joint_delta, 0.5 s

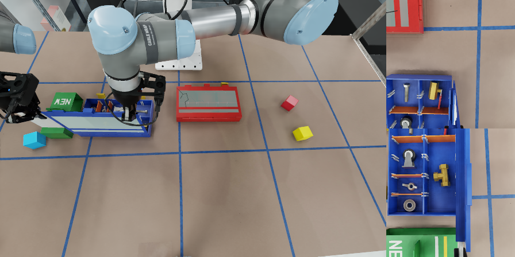R joints 62 -79 109 -96 130 -51, 505 -471 194, -3 2 -100, 100 -3 -3, 5. L joints -35 -165 -62 -93 -118 -156, 520 -158 216, -1 -17 -98, 100 -4 -1, 14. Camera 803 7 704, -41 7 -91, 5 100 5

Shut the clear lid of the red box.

R522513527446509474521 L500500500499500500486
